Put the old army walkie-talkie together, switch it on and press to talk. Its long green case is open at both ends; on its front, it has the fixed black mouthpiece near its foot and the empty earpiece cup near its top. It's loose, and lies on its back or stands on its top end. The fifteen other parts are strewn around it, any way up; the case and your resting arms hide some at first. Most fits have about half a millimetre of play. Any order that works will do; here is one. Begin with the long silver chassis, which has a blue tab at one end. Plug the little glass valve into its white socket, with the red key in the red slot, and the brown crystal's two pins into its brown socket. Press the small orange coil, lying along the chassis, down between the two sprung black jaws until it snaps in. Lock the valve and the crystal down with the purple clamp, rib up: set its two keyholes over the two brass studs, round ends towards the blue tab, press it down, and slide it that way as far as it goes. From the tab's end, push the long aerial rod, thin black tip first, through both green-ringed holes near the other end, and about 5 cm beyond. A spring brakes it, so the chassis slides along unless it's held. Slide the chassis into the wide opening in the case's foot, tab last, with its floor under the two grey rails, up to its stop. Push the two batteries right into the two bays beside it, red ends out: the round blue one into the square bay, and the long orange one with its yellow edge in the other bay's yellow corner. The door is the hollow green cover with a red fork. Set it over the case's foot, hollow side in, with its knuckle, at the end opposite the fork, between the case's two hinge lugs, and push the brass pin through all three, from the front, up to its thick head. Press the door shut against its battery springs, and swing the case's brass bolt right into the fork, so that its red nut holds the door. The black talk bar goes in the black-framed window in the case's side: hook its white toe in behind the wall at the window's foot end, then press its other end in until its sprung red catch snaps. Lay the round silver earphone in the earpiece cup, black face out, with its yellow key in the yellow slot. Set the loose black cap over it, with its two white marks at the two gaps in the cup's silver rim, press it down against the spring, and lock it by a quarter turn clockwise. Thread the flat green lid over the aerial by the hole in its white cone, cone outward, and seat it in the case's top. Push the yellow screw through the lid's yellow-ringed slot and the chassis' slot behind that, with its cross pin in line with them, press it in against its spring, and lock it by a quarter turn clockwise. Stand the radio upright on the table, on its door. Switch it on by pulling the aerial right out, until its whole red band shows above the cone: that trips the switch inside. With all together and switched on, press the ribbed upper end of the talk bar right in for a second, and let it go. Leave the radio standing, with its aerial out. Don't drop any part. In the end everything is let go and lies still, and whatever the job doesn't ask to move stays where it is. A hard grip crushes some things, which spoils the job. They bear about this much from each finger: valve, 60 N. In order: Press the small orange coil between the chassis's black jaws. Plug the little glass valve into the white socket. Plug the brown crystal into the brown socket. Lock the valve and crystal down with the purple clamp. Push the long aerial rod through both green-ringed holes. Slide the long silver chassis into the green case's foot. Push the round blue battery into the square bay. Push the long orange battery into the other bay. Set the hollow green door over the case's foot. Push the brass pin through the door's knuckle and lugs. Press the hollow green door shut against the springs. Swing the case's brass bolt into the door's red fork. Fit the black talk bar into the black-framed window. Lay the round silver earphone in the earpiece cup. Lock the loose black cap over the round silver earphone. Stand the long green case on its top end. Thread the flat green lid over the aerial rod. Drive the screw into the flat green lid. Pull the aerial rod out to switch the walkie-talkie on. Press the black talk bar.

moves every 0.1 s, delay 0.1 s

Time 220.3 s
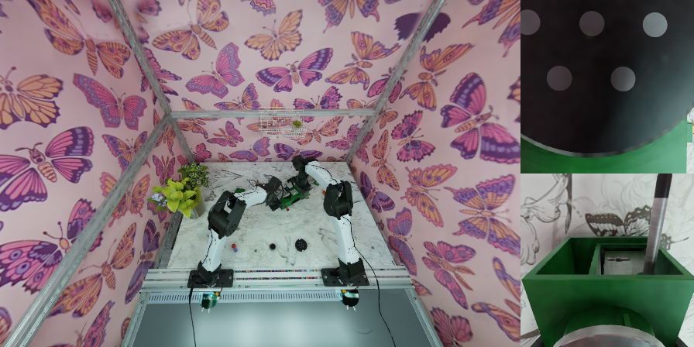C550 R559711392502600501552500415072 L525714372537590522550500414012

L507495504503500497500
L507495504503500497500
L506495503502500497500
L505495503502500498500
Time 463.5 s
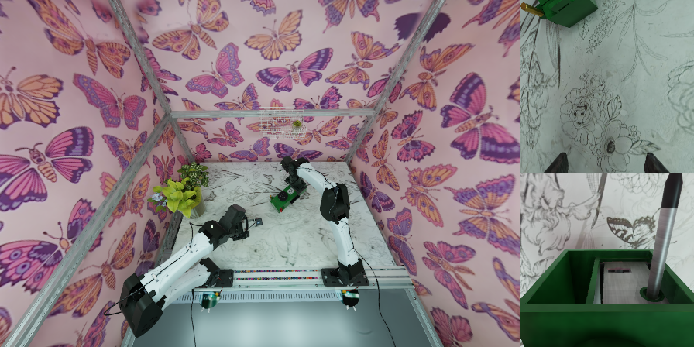C550 R552702392525595521566499425072 L483688330535581547525540412056

R469459508511471491490
R468458507512471491490
R466456506514471492490
R466453505516470492490
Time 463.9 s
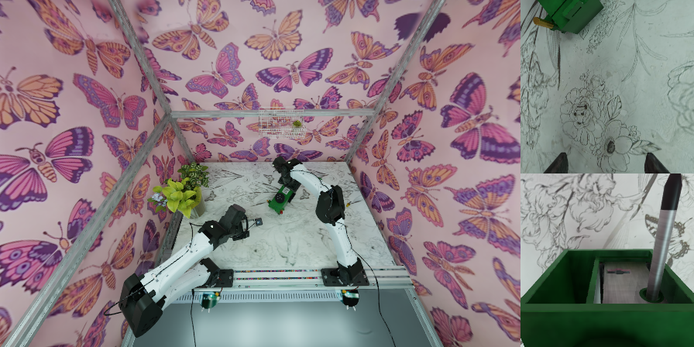C550 R543699394525592532582498443072 L483688330535581547525540412056

R465451501517470493490
R465450497518470494490
R466449494518470495490
R467448494519470495490
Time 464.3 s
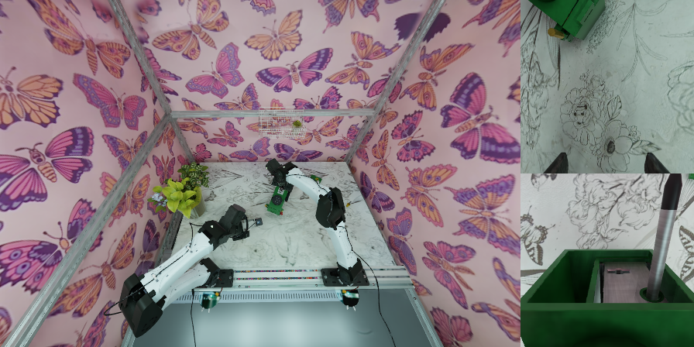C550 R533695392518587546594498466072 L483688330535581547525540412056

R468447494521471496490
R470446495522471497490
R478449499519479499490
R480450500519480499490
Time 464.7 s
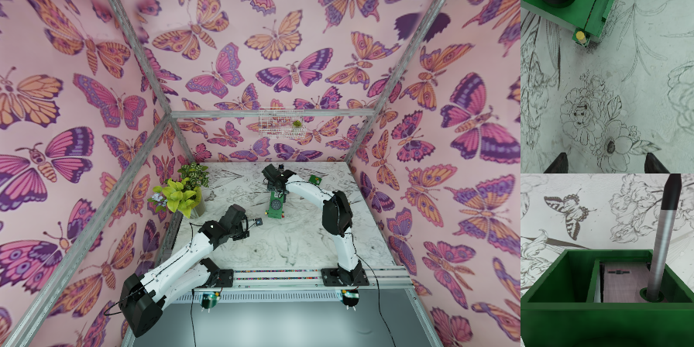C550 R525693387507583556600497491072 L483688330535581547525540412056

R481450501519482501490
R482450499519482502490
R485453500517485501490
R485454501516487502490
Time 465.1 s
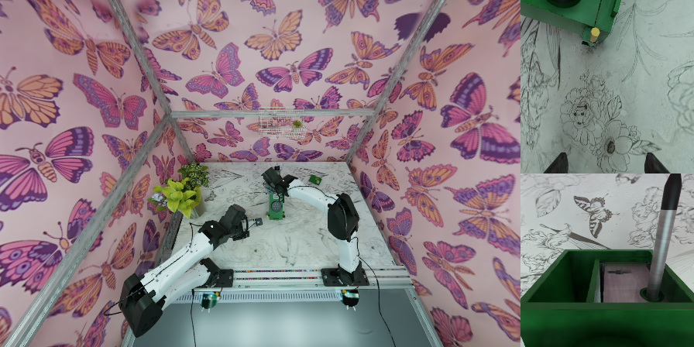C550 R522691385500579561600498502072 L483688330535581547525540412056

R486455500515488502490
R487456499515488503490
R487456498515487503490
R487457497514487503490
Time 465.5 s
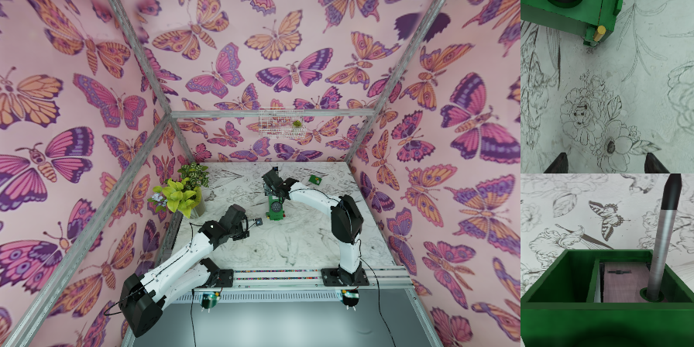C550 R520689384494575565599498511072 L483688330535581547525540412056

R486457497514487503490
R487458499513490503490
R489459501512492503490
R491460502511493503490
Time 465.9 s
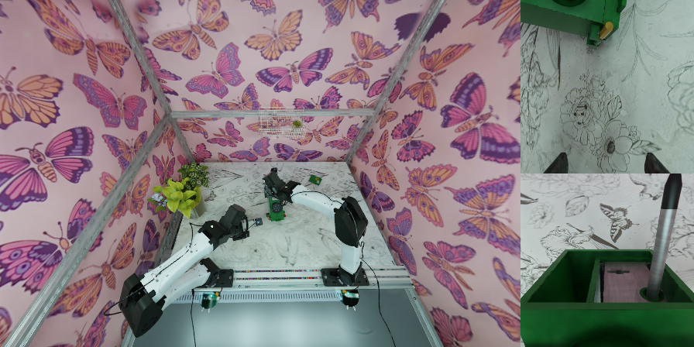C550 R518688383490574567598497518072 L483688330535581547525540412056

R492460502510494503490
R493461502510495504490
R493461502510495504490
R494462503510496504490
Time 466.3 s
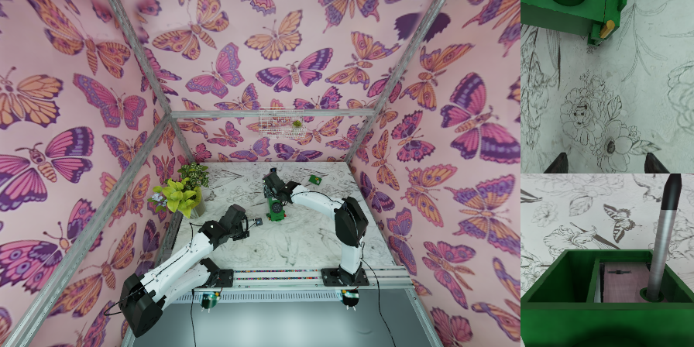C550 R518688382489573567598495521072 L483688330535581547525540412056

R494462505509498506490
R493463508509501508490
R492466509509502509490
R492473509507502508490
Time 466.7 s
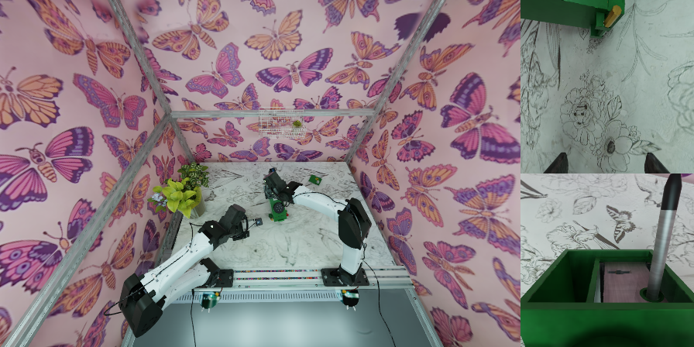C550 R518684381487572568597494525072 L483688330535581547525540412056

R492480509506502507490
R493486509505502505490
R495491507503502504490
R497494505502502503490
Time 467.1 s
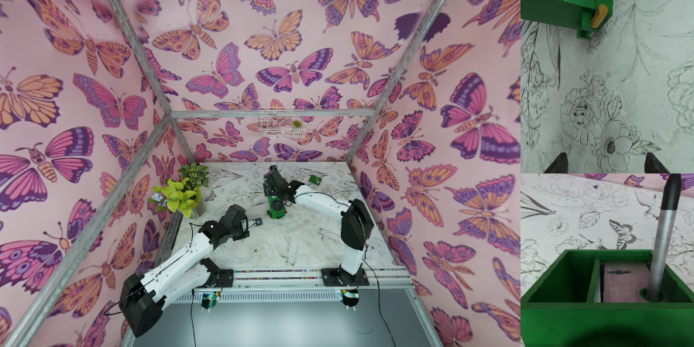C550 R517679383485568571597497524072 L483688330535581547525540412056

R498498503
R499502501
R500503500
R500504500
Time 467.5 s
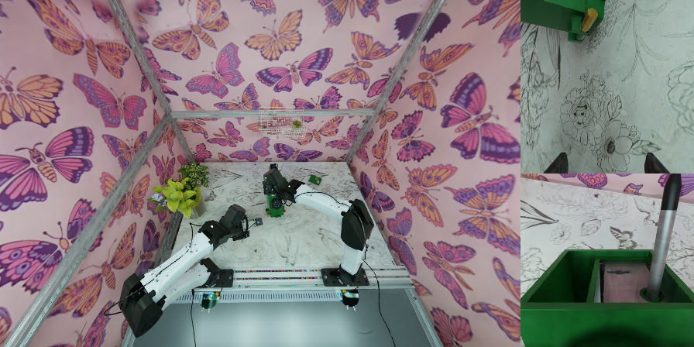C550 R516678383484567573597498523072 L483688330535581547525540412056

R500504500
R500504500
R500503500
R500503500
R500503500
R500503500
R494500492503492500490
R489498485506485501490
R486496477509479502490
R485491471510474503490
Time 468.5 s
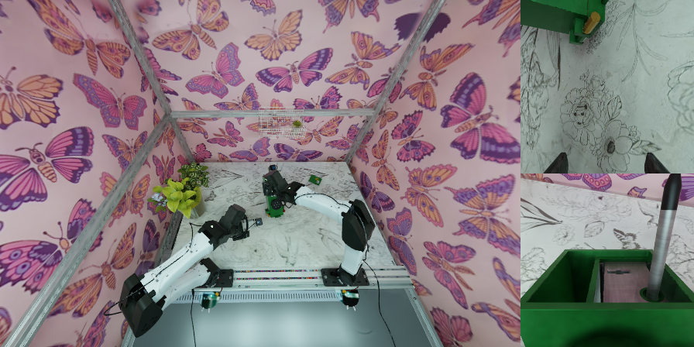C550 R515680381479565573595497530072 L483688330535581547525540412056

R483483471512472506490
R481477473513471509490
R482475476514471511490
R483477476514470512490
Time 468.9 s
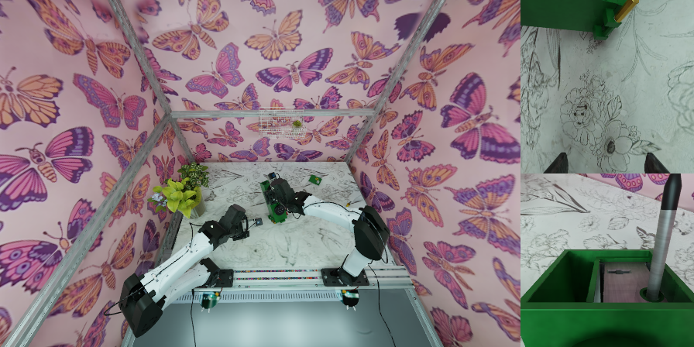C550 R513679372461559571586497550072 L483688330535581547525540412056

R486479476514469512490
R487480475513469513490
R491479477513469514490
R491476477514469515490
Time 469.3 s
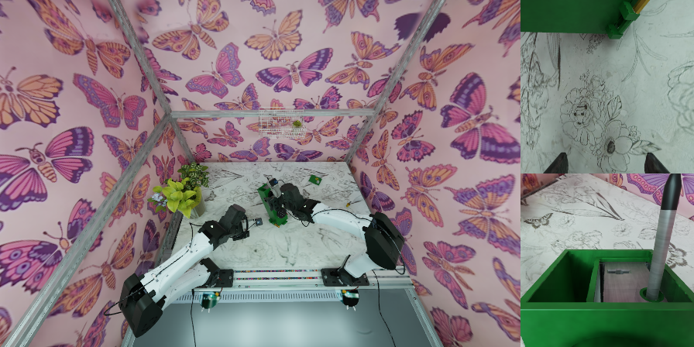C550 R513679365441551562572498570072 L483688330535581547525540412056

R492475477514468517490
R492473476514467518490
R493473475513465519490
R494472473513464519490
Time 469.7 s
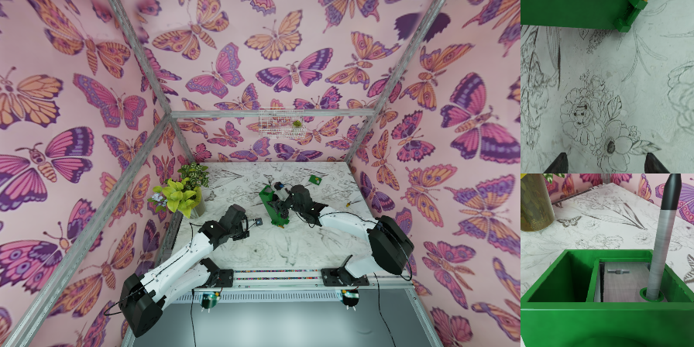C550 R515679362425542550556501583072 L483688330535581547525540412056

R496472472513463520490
R497474470513463520490
R500477470512462521490
R502482470511462521490
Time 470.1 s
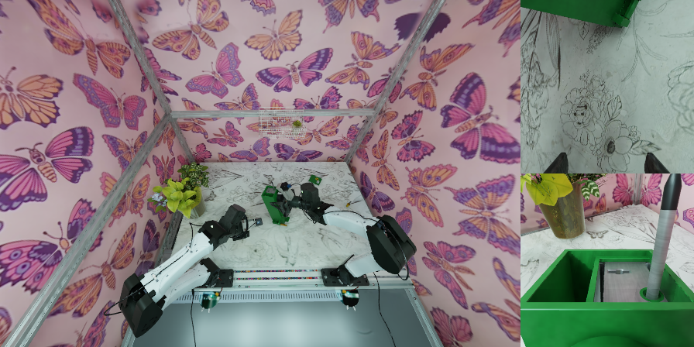C550 R517675360410528534536502593072 L483688330535581547525540412056

R505491471509464520490
R508499471507466518490
R506501470505472514490
R507501471504476512490
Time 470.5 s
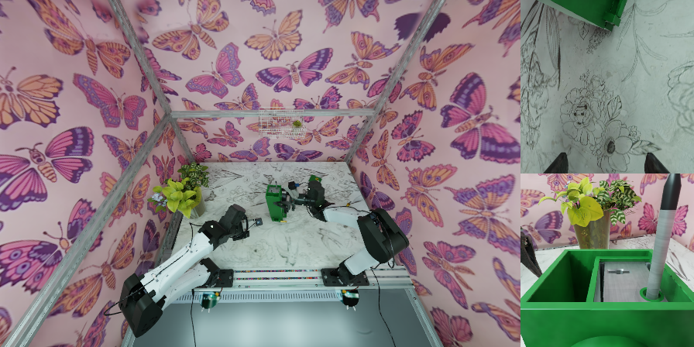C550 R519674360402511517517501598072 L483688330535581547525540412056

R507501472504479511490
R509504475503481510490
R509508479502484506490
R508512480500487504490
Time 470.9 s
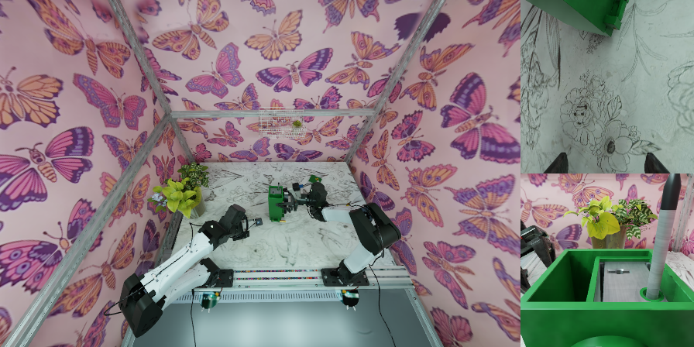C550 R520672358400501507507499600072 L483688330535581547525540412056

R506515481500489502490
R505519483499490501490
R506521485498492500490
R506520486497493499490
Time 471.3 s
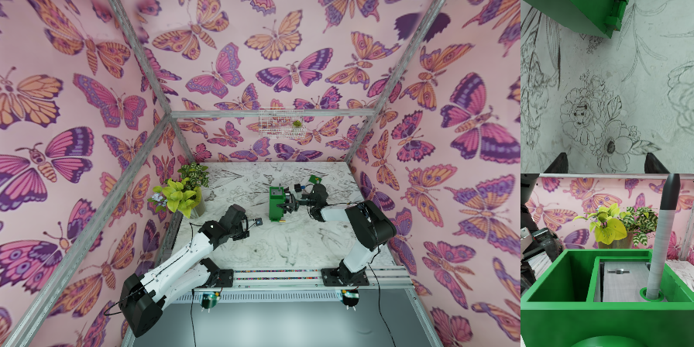C550 R520672357400498503503496600072 L483688330535581547525540412056

R506518487497494499490
R506516487497494499490
R505517488497494499490
R505518488496494498490
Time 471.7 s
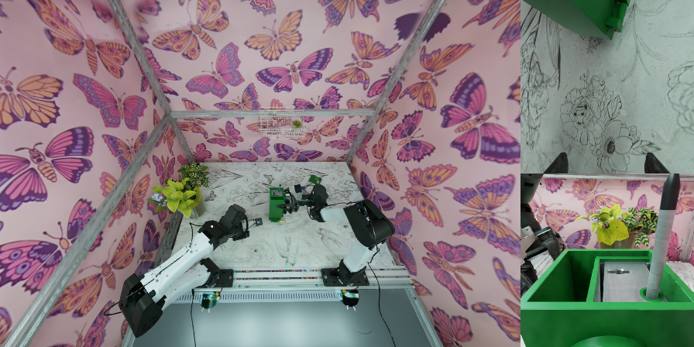C550 R520672356400496502502495600072 L483688330535581547525540412056

R504517490495495498490
R503511492497496498490
R501504495
hold
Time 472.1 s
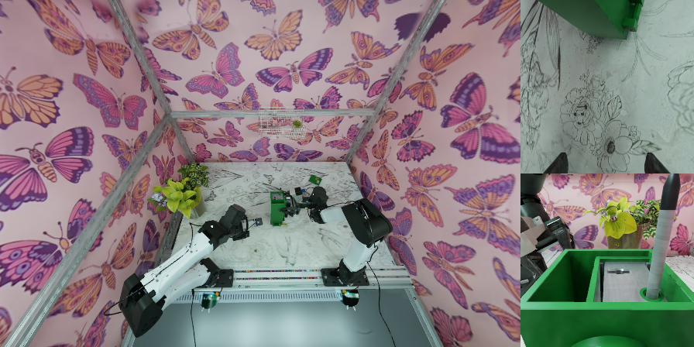C550 R521676353400498498498499600072 L483688330535581547525540412056

hold
hold
hold
hold
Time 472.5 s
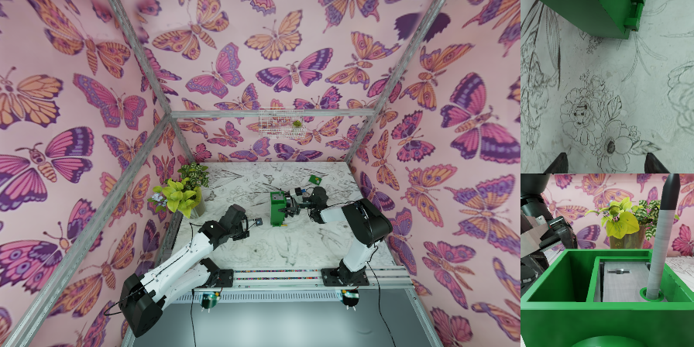C550 R521676353400498497497498600072 L483688330535581547525540412056

hold
hold
hold
hold
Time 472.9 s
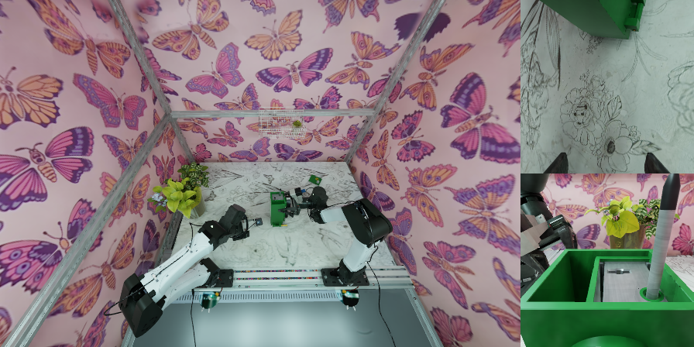C550 R521677353400499497497499600072 L483688330535581547525540412056

hold
R500498501
R500498501
R501500501500501501490
R501503501500501502490
R501505500501500503490
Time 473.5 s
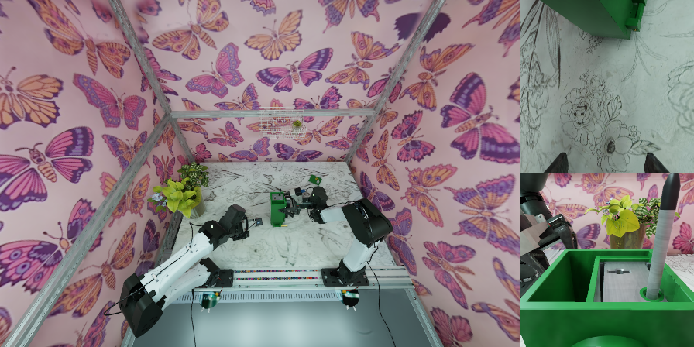C550 R521677353400499497497499600072 L483688330535581547525540412056

R501508499
R501511499
R502511498499499502490
R501508499
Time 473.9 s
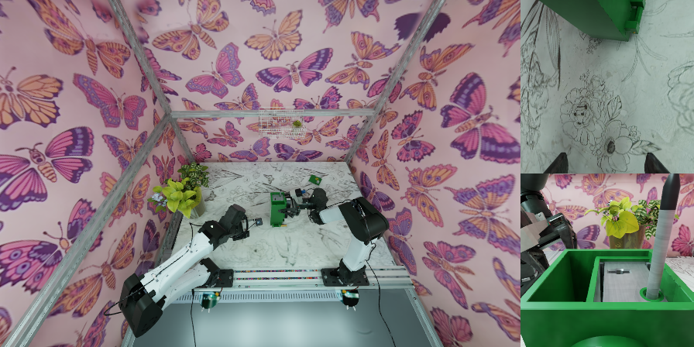C550 R521678353400497497497498600072 L483688330535581547525540412056

R501506499
R501504499
R501504499
R501505499
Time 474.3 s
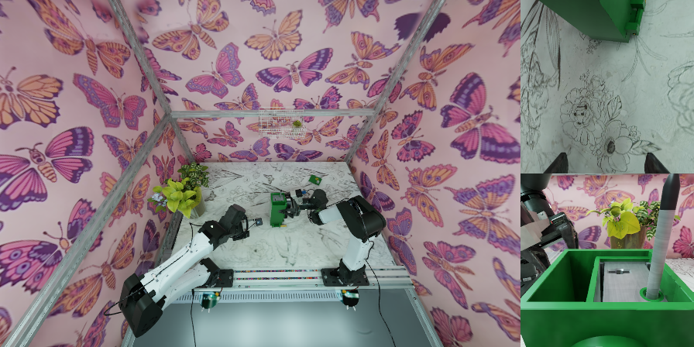C550 R521678353400496496496497600072 L483688330535581547525540412056

R501506500
R500505500
R500504500
R500503500
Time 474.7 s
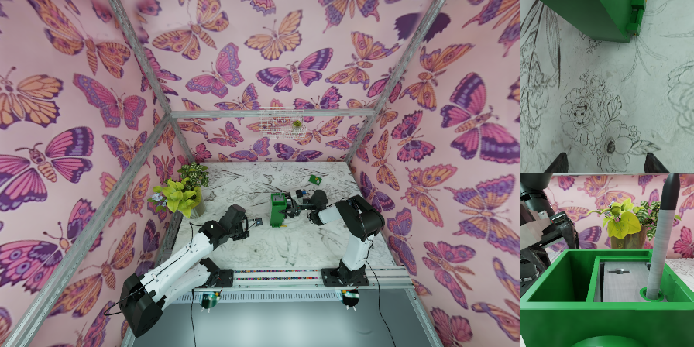C550 R522679353400495496496498600072 L483688330535581547525540412056

R500503500
R500503500
R500502500
R500503500
